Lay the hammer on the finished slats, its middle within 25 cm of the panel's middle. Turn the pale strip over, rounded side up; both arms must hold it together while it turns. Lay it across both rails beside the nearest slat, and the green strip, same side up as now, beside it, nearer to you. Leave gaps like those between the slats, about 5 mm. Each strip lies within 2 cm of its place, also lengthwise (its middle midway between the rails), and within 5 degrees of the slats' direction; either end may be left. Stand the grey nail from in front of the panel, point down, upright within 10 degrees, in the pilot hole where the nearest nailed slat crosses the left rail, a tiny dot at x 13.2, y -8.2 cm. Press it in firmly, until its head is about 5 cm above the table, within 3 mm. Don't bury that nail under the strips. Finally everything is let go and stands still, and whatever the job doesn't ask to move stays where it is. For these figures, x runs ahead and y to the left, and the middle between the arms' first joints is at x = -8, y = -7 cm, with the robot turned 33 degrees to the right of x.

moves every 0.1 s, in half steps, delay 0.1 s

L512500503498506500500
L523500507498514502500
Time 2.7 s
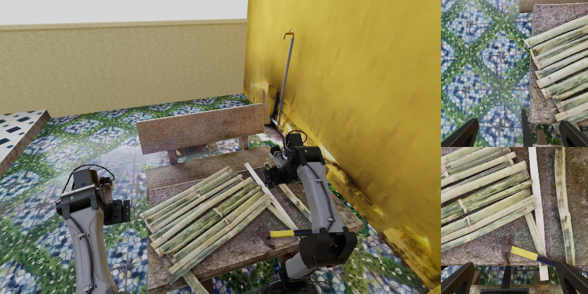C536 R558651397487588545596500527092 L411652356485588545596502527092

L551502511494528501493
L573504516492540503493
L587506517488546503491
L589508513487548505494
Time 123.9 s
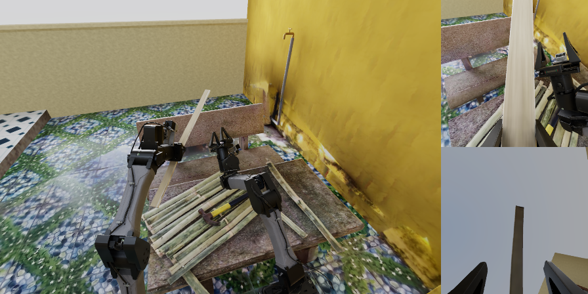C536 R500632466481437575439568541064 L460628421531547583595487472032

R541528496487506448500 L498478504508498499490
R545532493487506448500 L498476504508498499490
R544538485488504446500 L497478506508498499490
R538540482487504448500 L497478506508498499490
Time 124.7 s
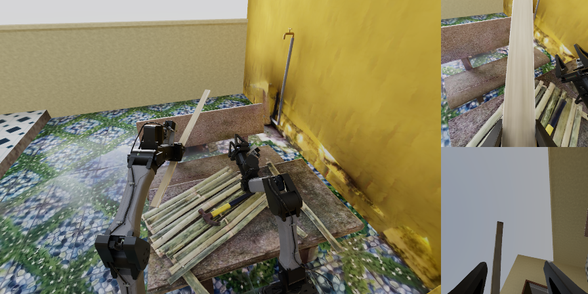C536 R519644465470460586467589531064 L460628421531547583595487472032

R544558462485498450500 L497478506508498499490
R540560460483496450500 L497478506508498499490
R539564456483494450500 L498480504508498499490
R537566452483492450500 L498480504508498499490
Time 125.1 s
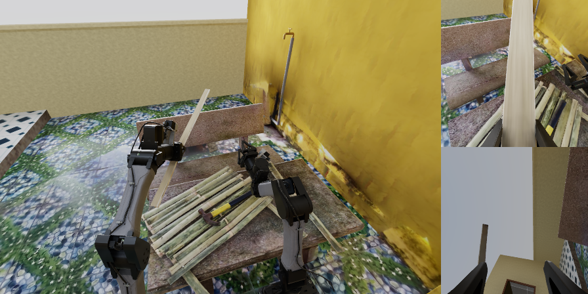C536 R529653461466473590483596522064 L460627422531546583595487472032

R536568449483492452500 L498482504508500501490
R534572447483490452500 L498484502
R532574445483488452500 L498486502
R530572445483486452500 L498486502
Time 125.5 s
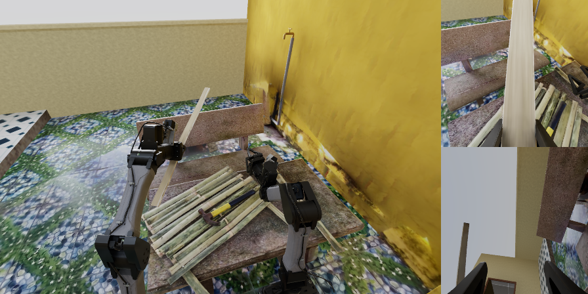C536 R537662456463488592498599512064 L460627422531545584595487472032

R530572443483484452500 L498486500
R531576439483480450500 L498486502
R522568442485480454500 L498486502
R522572442485476450500 L510494499504502500490
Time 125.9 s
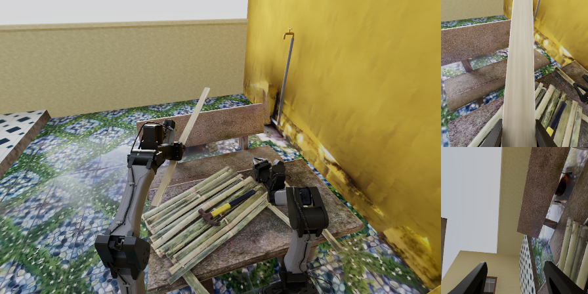C536 R545671450460504592514599502064 L460627422531545584595487472032

R522574440486472446500 L522500498
R526570444486470444500 L547516497502508502490
R523564450488468442500 L565530495500510504490
R508550459491468453500 L555528498500508504490
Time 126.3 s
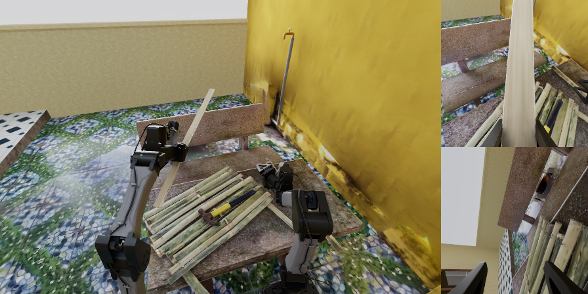C536 R552680446457520588534594495064 L466628421534546582594487468032

R507532471497468455505 L551534497501506506490
R512512481503466454505 L549536497501506506490
R513506487504468458500 L543530496503504506490
R517510492503470456500 L549530493504506504490
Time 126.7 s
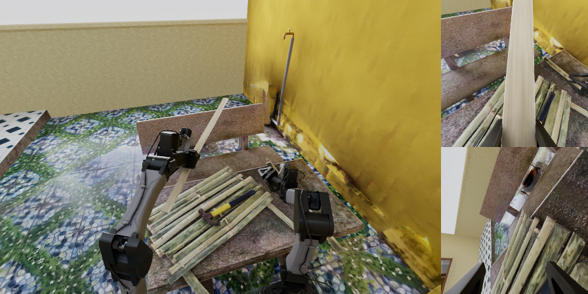C536 R556684444454532583551586495069 L476636419539549578592487462032

R517520494501468456500 L551534489506506505490
R517528494498470460500 L543532490506506505490
R523534494496470459500 L545534489506506505490
R525538495494470459500 L546536487506506505490
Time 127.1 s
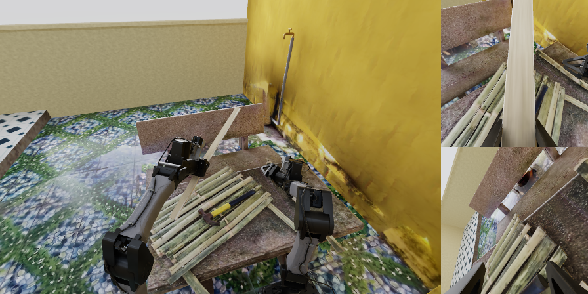C536 R561682447455539580566575501069 L486643415543551574589488457032

R521534494496472461500 L542534486505506507490
R525534493496472461500 L542538482505506507490
R529538491494472459500 L542540480505506507490
R531536491494474461500 L536540480505506507490
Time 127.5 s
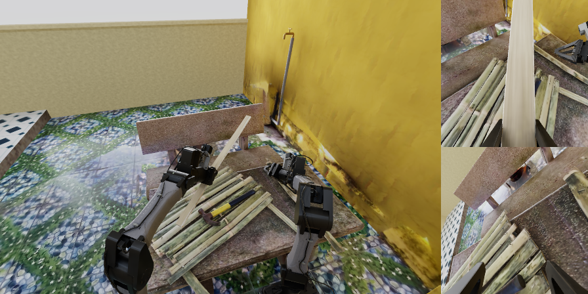C536 R566684450457547577578562506069 L495652411546554571587489452032

R537540490494474461500 L537542478505508507490
R542546486490476459500 L537544476506508505490
R542546484490478461500 L531542477508506505490
R546550479488478459500 L533546473507508507490
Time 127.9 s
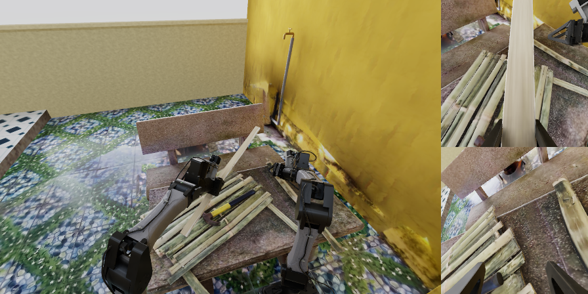C536 R572686452460555573587548512069 L502661405548556567584490447032

R549554473486478458500 L531546471507508507490
R547552473484478460500 L527542473507508507490
R548556467482478462500 L525546469507508507490
R548558461480478462500 L524550466507510507490
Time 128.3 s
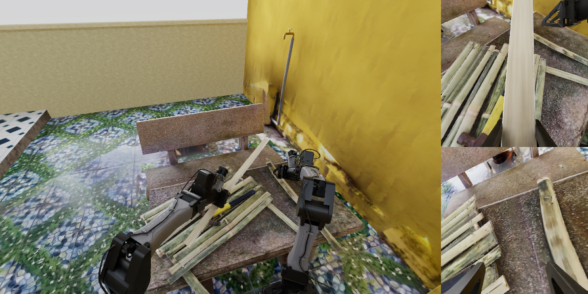C536 R580690452467564569593533515069 L508670398551558563581491442032

R545558458479478466500 L522548466507508507490
R545558454479478468500 L520550464507510507490
R543556452477478469500 L518552462509510507490
R539552452479478474500 L514548463510510505490
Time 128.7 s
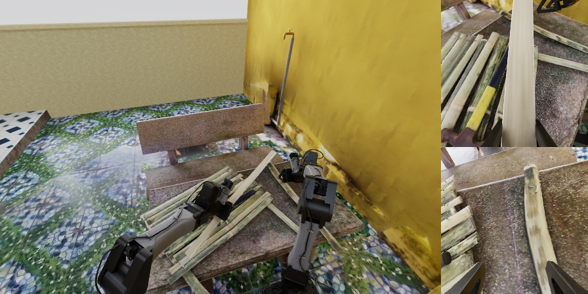C536 R588695449474573564597518518069 L512680390553560559578493438032

R536550449478478476500 L510550463508510505490
R532550447478478478500 L508550463508510505490
R525546450478478482500 L508546465508508505490
R526544448478480484500 L506548460507510507490
